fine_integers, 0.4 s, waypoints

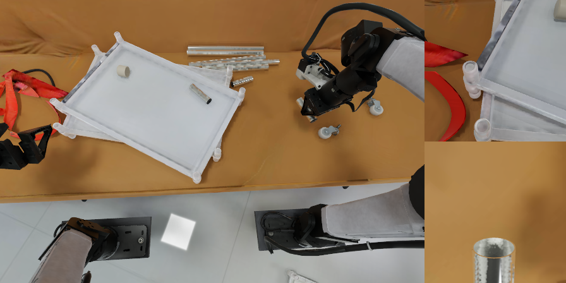R 312 -296 88, 12 9 -99, 37 -93 -4, 18. L 240 383 166, 83 -10 -54, -11 -99 1, 91. Camera 43 3 567, 36 -5 -93, -5 -100 4
31197,-29555,8781,-30127,-5718,-2129,1790,24022,38349,16596,27044,-1474,14678,9140

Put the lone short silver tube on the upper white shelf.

31830,-13890,12208,-28819,-10522,-2967,0,24003,38335,16580,27041,-1481,14664,9174
